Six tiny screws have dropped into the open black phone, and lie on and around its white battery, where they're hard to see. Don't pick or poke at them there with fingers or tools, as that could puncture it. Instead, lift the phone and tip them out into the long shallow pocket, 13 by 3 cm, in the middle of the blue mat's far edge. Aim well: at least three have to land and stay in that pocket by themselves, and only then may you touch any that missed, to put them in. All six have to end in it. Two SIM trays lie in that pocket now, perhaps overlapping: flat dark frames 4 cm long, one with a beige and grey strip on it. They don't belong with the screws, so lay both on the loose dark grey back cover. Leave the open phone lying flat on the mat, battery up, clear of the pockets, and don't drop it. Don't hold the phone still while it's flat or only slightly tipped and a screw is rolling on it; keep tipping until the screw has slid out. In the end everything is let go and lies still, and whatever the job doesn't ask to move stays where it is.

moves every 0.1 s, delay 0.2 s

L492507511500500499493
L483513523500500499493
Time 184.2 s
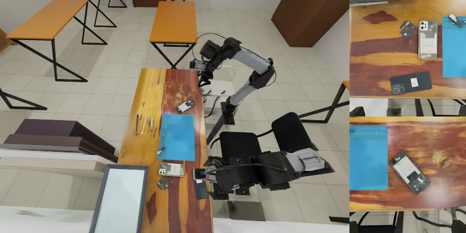C560 R536647395457590503506500600092 L529642255451587500503502600092

L469525541501500497488
L461533550501498495491
L458539555501496494489
L458541554501495494492
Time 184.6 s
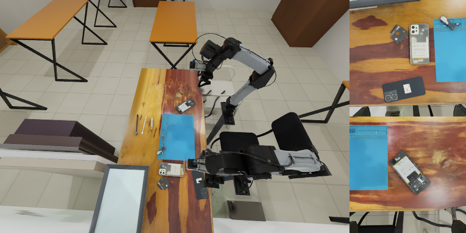C560 R536647395457590503506500600092 L522647266452588503508501600080

L459542553501494494488
L458542554501495494492
L456539555501496495489
L454534556502496497492
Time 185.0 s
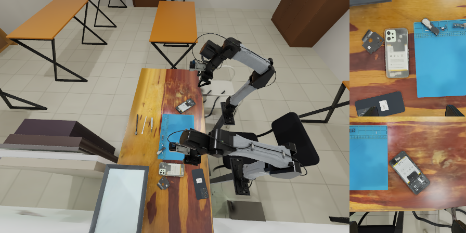C560 R536647395457590503506500600092 L508663285461592504509500600064

L454534556503497498493
L454537556503497499500
L455541556503498499500
L457544556502498499500
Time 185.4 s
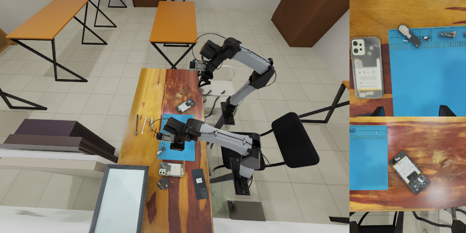C560 R536647395457590503506500600092 L494680304470595503508499600053

L459547553502499500500
L463550550502499500500
L473539537
L481527526
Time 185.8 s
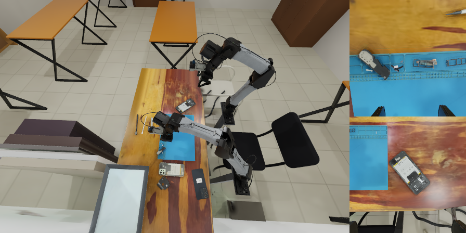C560 R536647395457590503506500600092 L480698321473596504507497600053

L489508515502499502500
L492497510502499504500
L496494507501500503500
L497495506
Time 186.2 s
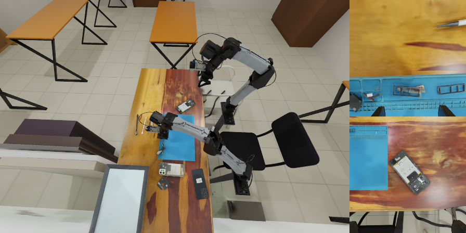C560 R536647395457590503506500600092 L475709328475597504506497600053

L497494506
L497494506
L497495505
L498499503
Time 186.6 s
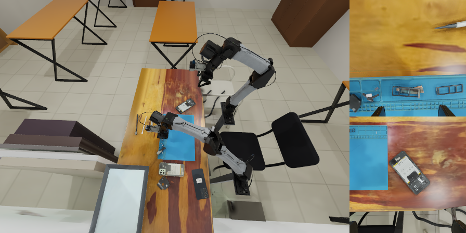C560 R536647395457590503506500600092 L475708329474596505506497600053

hold
L500503499
L501503499
L501502499
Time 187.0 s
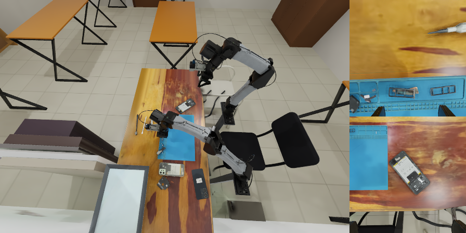C560 R536647395457590503506500600092 L474706330472596506506496600053

L501502499
L501502499
L501502500
L501502500
L501502499
L501502500
L501506498500501499500
L501511497499502498500
L503519495498505496500
L502523494497507496500
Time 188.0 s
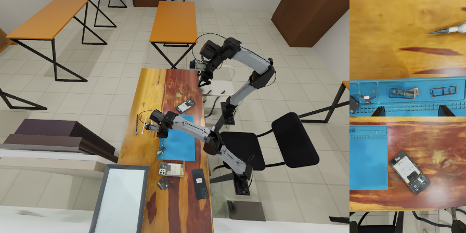C560 R536647395457590503506500600092 L474707330472596505506496600053

L502525493497508495500
L503523494498508495500
L502515495499506497500
L501507496500504498500
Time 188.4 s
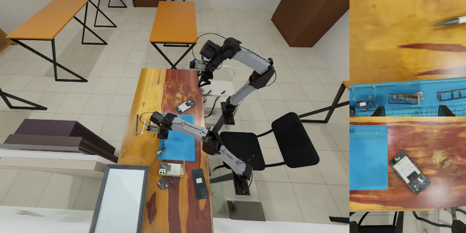C560 R536647395457590503506500600092 L475713329475597503511500599053

L500502496
L499501497
L499501497
L499501497
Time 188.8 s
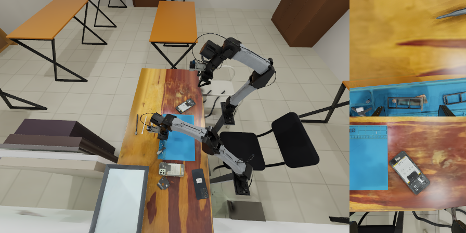C560 R536647395457590503506500600092 L476716329477597502514501599053

L499501497
L499500497
L499501497
hold
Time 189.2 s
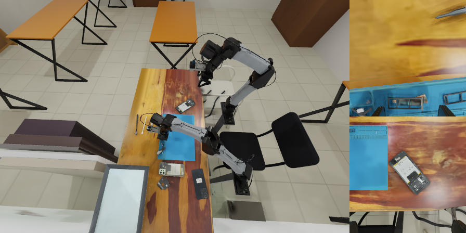C560 R536647395457590503506500600092 L476716329477597503515500599053

hold
hold
L501505500
L502509499499500498500
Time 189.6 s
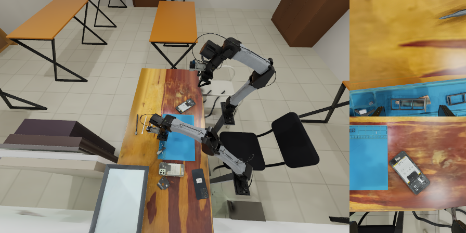C560 R536647395457590503506500600092 L475716328478597504515500599053

L503512499
L502511499
L501506500500500499500
L501504500
L500503500
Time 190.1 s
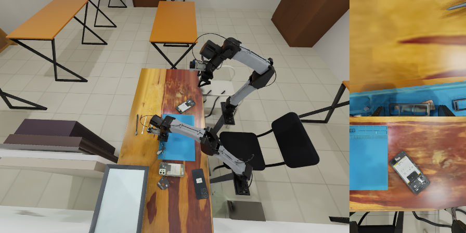C560 R536647395457590503506500600092 L476720328480598503515501599053

hold
hold
hold
hold
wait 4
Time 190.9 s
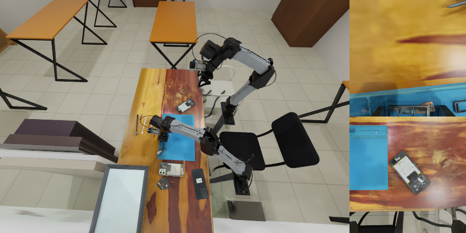C560 R536647395457590503506500600092 L476720328480598503516500599052

hold
L500501499499500500495
L500501499499500500495
L500500499499500500493
L501500500499500500493
L501500500500500500493
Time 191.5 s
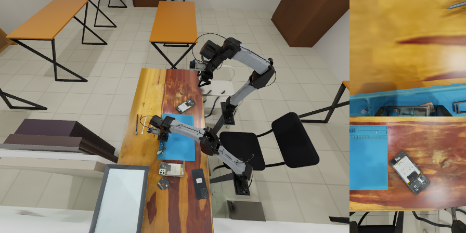C560 R536647395457590503506500600092 L476720328480598503516500599047

L501499500500500500493
L499492500500500501493
L498485501501500502493
L496476502502500504493
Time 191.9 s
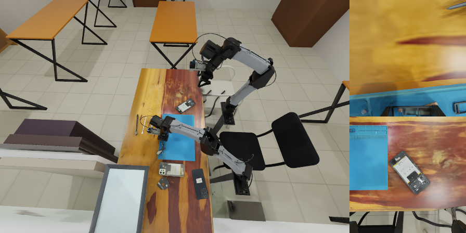C560 R536647395457590503506500600092 L476720328480598503516500599038

L495468503503500506495
L506462489503500506506
L518456474503500505500
L532454454502500504500
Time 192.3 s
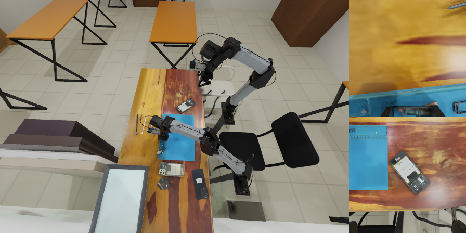C560 R536647395457590503506500600092 L477720327480598503516500599038

L540455442502500504500
L542460439503501505500
L544465439503501505500
L545471440503502504500
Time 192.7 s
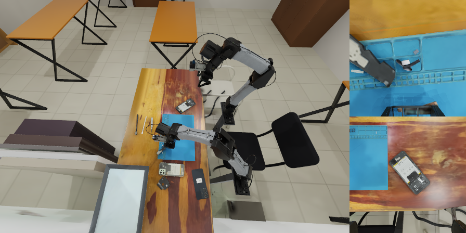C560 R536647395457590503506500600092 L490715310482598501514502599038

L546475441502503504500
L545478441502504505500
L544481441502504505500
L543486441502505505500
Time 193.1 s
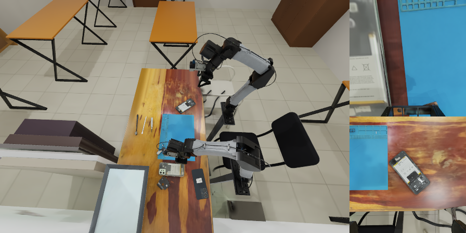C560 R536647395457590503506500600092 L508712287484599500511502599038

L543491442502505505500
L542500444502506505500
L540507446502507506500
L529512460501508506500
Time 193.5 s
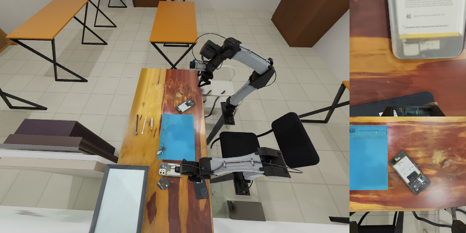C560 R536647395457590503506500600092 L526712264485599500509501600038

L519513474501509506500
L506507489501508506500
L500502496501506505500
L496497500501505505500
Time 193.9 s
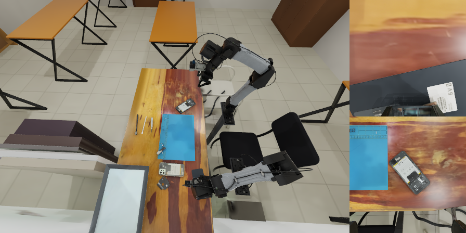C560 R536647395457590503506500600092 L538720249485599502510500599038

L496497501500503504500
L497497501500502504500
L497497501500501504500
L497497501500501503500
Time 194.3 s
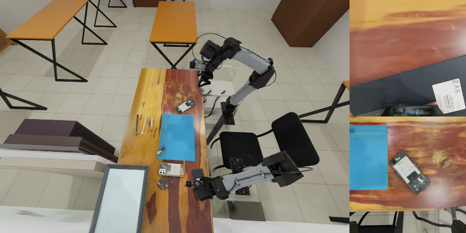C560 R536647395457590503506500600092 L538720249483599503514500599038

L497497501501501503500
L497497501501501503500
L497497501501501503500
L497497501
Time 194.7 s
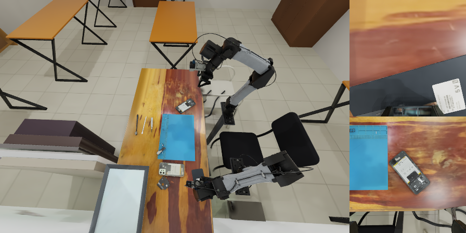C560 R536647395457590503506500600092 L538720249483598503515500599038

L497497501
L497497501
L497497501
L497497501
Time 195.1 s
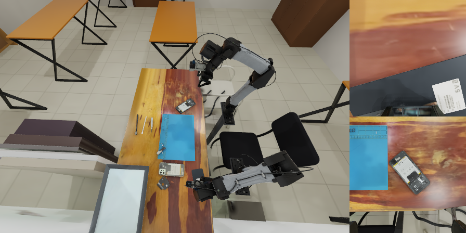C560 R536647395457590503506500600092 L538720249483598503515500599038

L497497501500500503514
L498497501500500502511
L496491500499500504505
L493485498498500506500
L490478497497500509500
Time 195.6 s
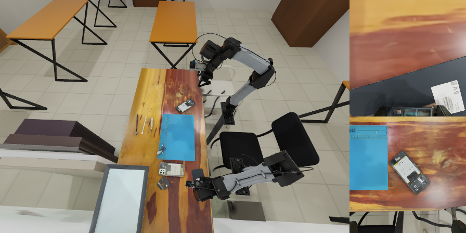C560 R536647395457590503506500600092 L537720249481598504515499599049

L488474497496500511500
L482471512498499509500
L476470528499498506500
L464471549501496505500
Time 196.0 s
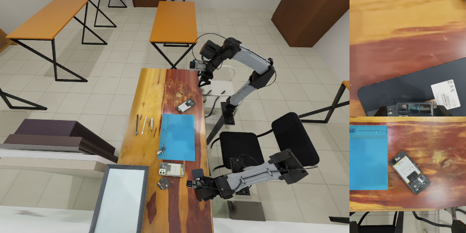C560 R536647395457590503506500600092 L535716248474596501516503599048

L450468559500492508500
L448473565502489507500
L450479567502486505500
L450480566503484506500
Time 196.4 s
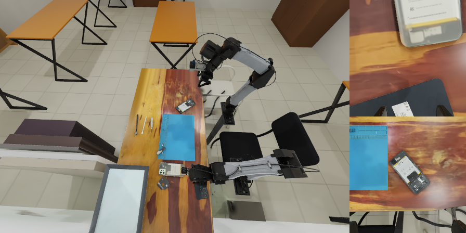C560 R536647395457590503506500600092 L526709266470595504520502598048

L449480567503484507500
L450482568503484507500
L449484569503485507500
L450487570503486507500
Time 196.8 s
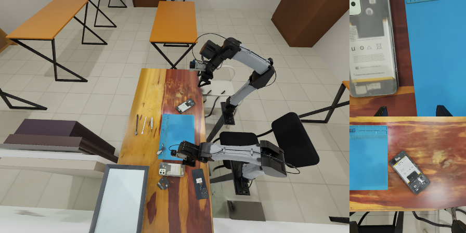C560 R536647395457590503506500600092 L511706290466594505513500599048

L450489571503486507500
L450492572503487507500
L450495573503488507500
L451499571502490506500
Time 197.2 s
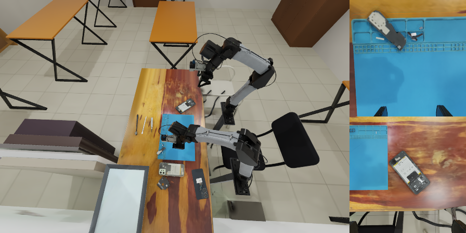C560 R536647395457590503506500600092 L495705314463593505505497600048

L453503569502492506500
L463502554501494505500
L474501539501495505500
L485495522501496505500
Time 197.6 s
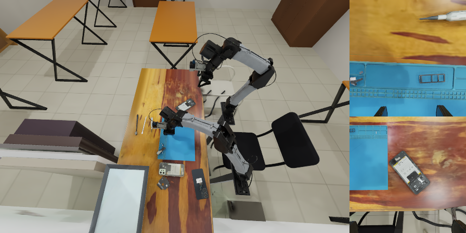C560 R536647395457590503506500600092 L480708336461592504499495600048

L491491513500496505500
L496491508500497504500
L497493507500498504500
L499496507499499503500
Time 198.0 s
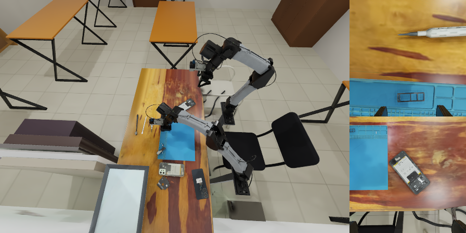C560 R536647395457590503506500600092 L476709342459591504496494600048

L499496507499499503500
L499496507
L500498504
hold
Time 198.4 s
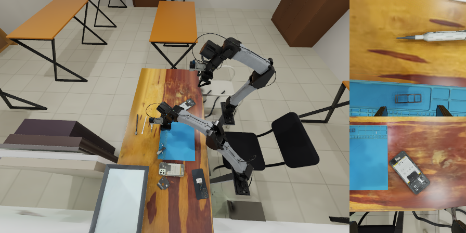C560 R536647395457590503506500600092 L475707343457590503496494600048

hold
hold
hold
hold
